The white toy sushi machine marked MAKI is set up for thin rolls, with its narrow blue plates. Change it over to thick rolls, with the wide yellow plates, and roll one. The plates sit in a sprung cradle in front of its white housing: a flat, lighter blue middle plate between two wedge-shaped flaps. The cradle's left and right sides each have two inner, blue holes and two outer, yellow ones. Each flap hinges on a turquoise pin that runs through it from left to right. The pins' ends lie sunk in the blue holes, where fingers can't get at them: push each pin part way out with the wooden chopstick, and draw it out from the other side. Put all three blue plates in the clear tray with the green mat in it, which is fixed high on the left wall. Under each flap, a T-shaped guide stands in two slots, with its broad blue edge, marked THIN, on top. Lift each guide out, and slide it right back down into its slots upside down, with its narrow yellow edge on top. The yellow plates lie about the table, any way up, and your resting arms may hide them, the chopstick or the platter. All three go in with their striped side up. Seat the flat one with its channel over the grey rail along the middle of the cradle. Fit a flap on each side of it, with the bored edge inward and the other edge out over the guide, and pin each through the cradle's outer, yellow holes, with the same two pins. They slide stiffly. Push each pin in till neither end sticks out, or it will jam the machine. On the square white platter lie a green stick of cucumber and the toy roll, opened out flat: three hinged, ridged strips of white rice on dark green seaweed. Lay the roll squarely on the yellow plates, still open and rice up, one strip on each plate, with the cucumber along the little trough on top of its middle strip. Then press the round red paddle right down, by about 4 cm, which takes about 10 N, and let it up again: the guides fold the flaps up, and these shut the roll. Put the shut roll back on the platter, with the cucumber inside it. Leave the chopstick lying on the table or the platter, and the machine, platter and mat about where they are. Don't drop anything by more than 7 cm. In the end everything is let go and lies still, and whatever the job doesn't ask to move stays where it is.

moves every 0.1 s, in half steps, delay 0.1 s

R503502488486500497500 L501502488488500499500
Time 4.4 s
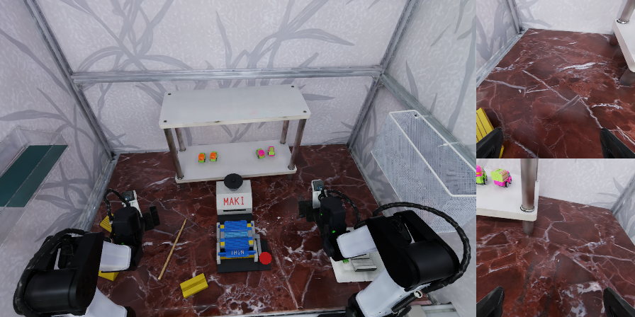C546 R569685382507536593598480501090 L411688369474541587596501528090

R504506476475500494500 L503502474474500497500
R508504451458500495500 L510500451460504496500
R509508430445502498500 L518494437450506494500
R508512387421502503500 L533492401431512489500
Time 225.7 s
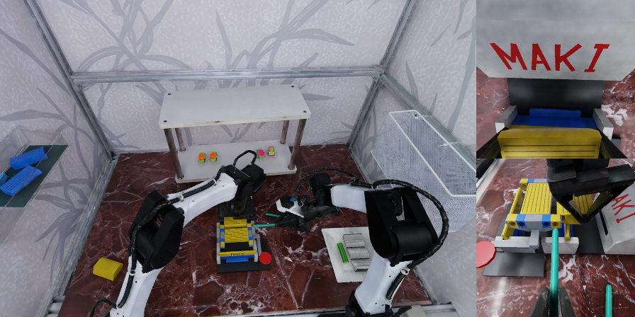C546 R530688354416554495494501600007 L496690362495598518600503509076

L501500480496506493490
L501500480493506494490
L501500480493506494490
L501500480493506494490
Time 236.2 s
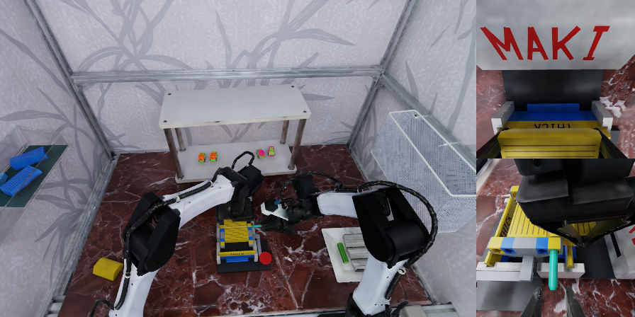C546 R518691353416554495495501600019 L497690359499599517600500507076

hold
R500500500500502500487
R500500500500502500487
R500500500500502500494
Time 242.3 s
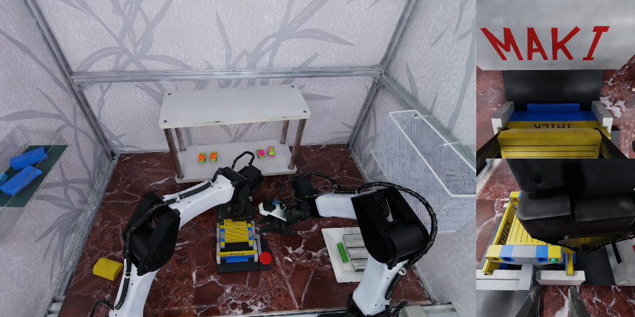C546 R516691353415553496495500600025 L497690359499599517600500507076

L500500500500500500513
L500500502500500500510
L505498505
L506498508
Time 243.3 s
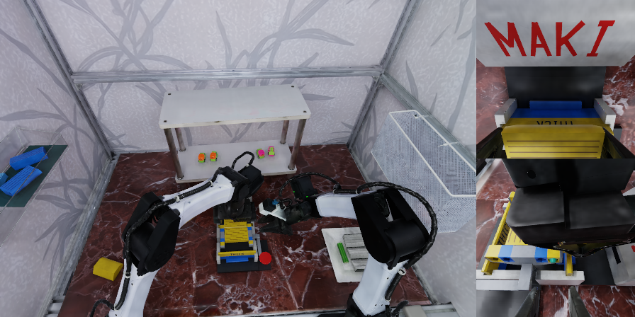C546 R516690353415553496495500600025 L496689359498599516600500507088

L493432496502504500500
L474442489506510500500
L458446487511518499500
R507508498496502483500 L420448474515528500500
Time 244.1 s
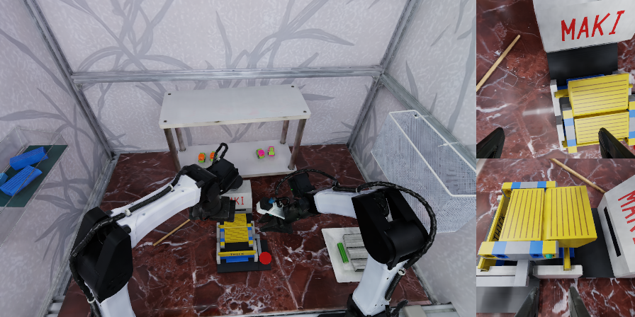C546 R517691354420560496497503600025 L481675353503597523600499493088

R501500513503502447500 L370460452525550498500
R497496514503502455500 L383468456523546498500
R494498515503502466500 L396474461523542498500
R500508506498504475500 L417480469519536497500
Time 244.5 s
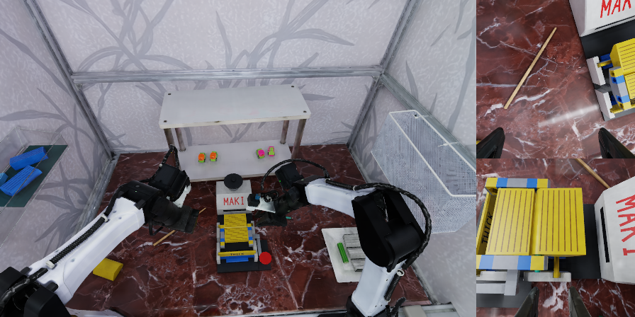C546 R514688357435576498494498600025 L454666344511593535597498475088

R506518501495504480500 L430486474517530498500
R509524496494504484500 L449494481511522499500
R507520498495504486500 L461502482505514497500
R504516501497502489500 L483508485500510498500
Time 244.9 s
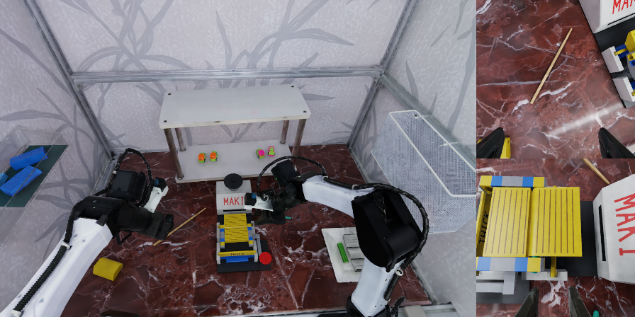C546 R514688358439580498495498600025 L440662341515589543595500468088

R502514500496502491500 L497512489499510498500
R500512500498502493500 L506512491498508500500
R502508500 L506512491498506500500
L506512493
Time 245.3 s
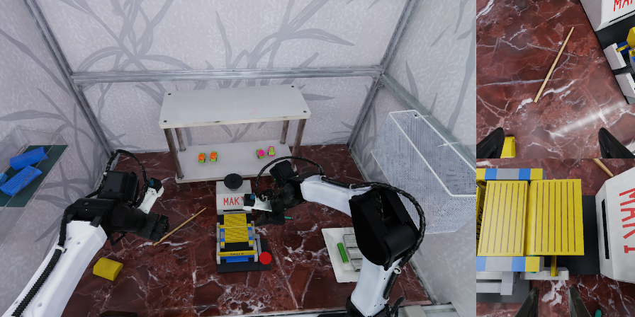C546 R514689358442581498495499600025 L438662340516589543594500466088

L504512493
L503510495
L504504499
L504500501
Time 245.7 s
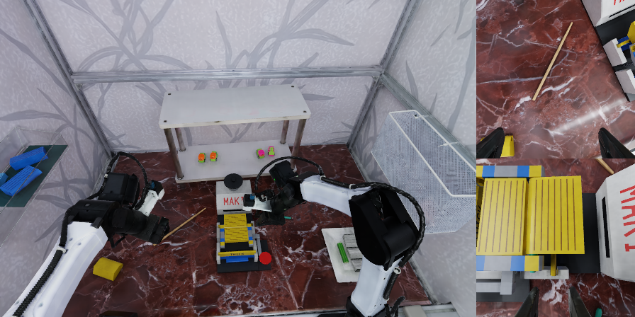C546 R514690358443582498496500600025 L438663339516590541594500465088

L501498502
hold
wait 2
L499500504
hold
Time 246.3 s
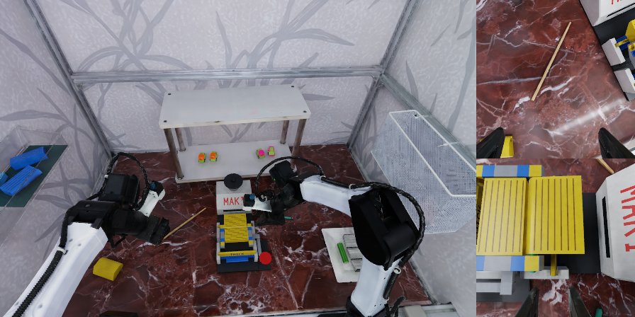C546 R514690358443582498496500600025 L439663339517589542593499464088

hold
hold
hold
hold
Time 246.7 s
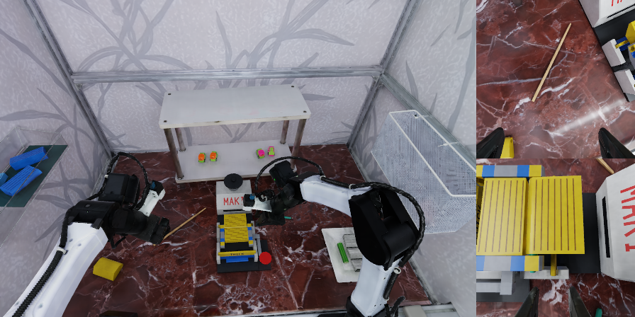C546 R514690358443582498496500600025 L439663339517589542593500464088

R492500500
R486500498
R482498499
R478498498
R477496500
R477496502
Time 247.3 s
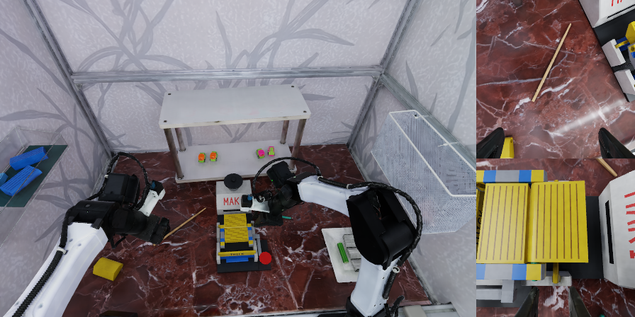C546 R512690357443582497496500600025 L439663339517589542593500464088

R483496504
R484498504
R481496503
R481496503
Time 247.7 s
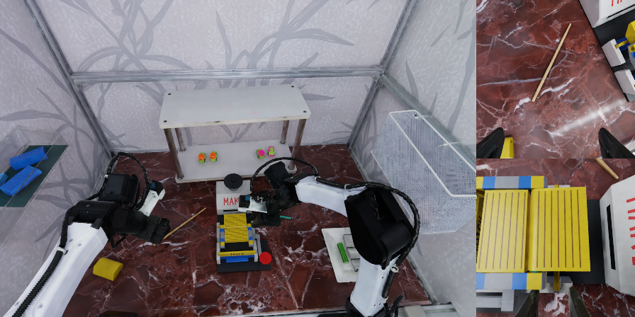C546 R511690357443582497496501600025 L439663339517589542593500464088

R483496504
R484494504
R484494504
R484494504
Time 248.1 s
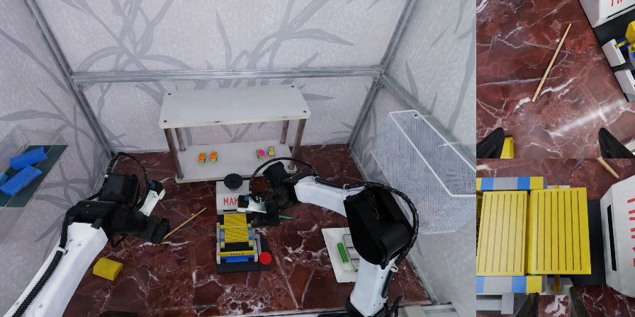C546 R510690357444583497497501600025 L439663339517589542593500464088

R484494504
R484494504
R484494504
R484494504503498505500
R499496504505496503500
R509496504505496503500
R517496504505494503500
R524496504505494503500
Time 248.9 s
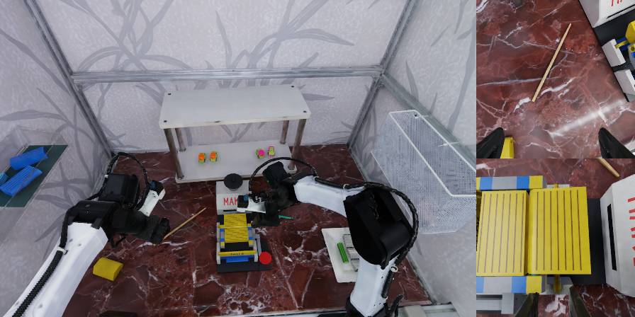C546 R510690357445583497497501600025 L439663339517589542593500464088

R522496502503494503500
R525498498
R526498494500498500500
R529498493
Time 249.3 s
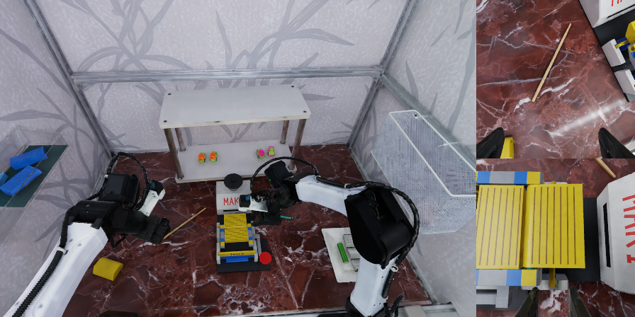C546 R511690358444583498495499600025 L439663339517589542593500464088

R533498492
R532498489
R526496486
R521496483
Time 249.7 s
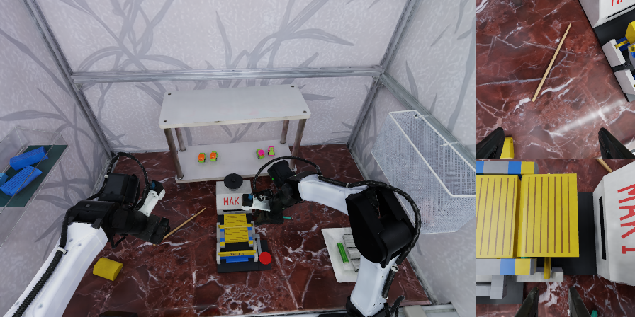C546 R513691359444583499496498600025 L439663339517589542593500464088

R517494482
R517494482
R517494484
R514492487
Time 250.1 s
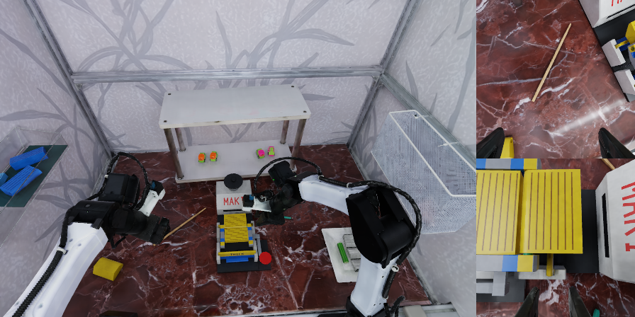C546 R515691359445583498495499600025 L439663339517589542593500464088

R508490494
R503494495
hold
hold
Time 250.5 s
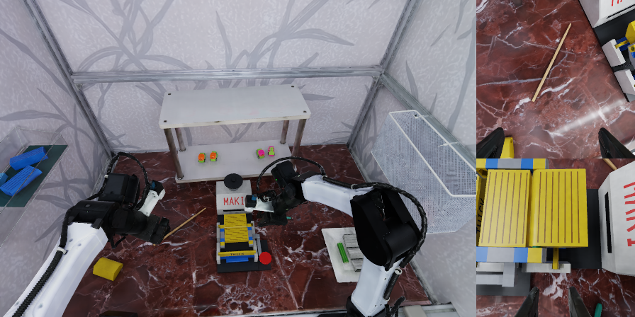C546 R516690357444583498494499600025 L439663339517589542593500464088

hold
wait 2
L489510493507508498500
L476520488513514497500
L449536473522518495500
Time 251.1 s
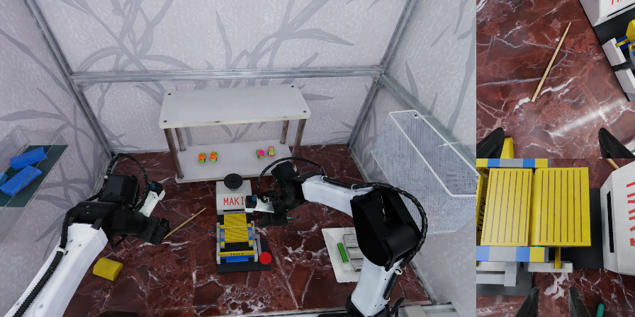C546 R516690357444583497494499600025 L437665338517589542593499463088

L435540465530524495500
L417550460536524497500
L411554461539528500500
L405560461539524502500
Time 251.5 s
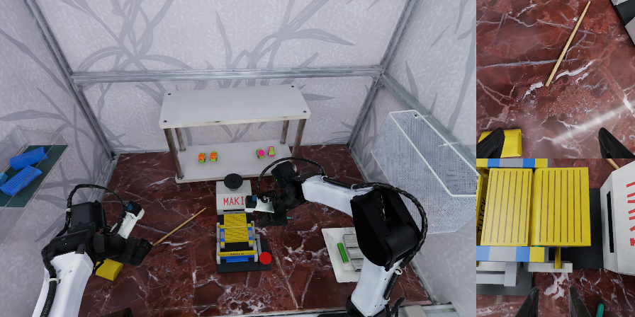C546 R516690357444583497494499600025 L422676330519585549594499466088

L401560460540522506500
L406558464536518505500
L414556466530514504500
L431544472527512501500
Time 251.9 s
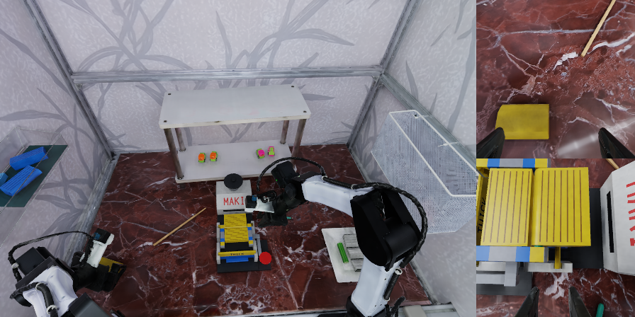C546 R516690357444583497494499600025 L403689320518579559596499472088

L444536477523508500500
L462520488521506499500
L468508496517502496500
L480492505515504500500
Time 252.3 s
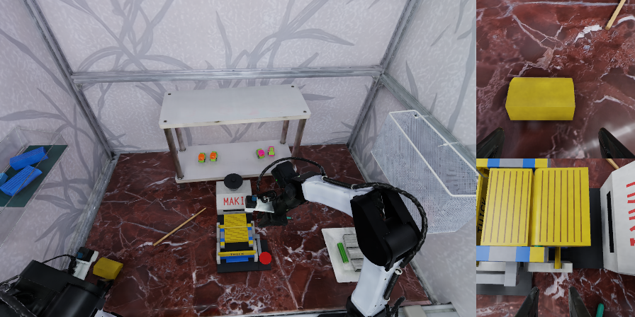C546 R516690357444583497494499600025 L393698314520575563596497473088

L487484511515504500500
L497480512513504499500
L501482511511502497500
L501482511509502496500
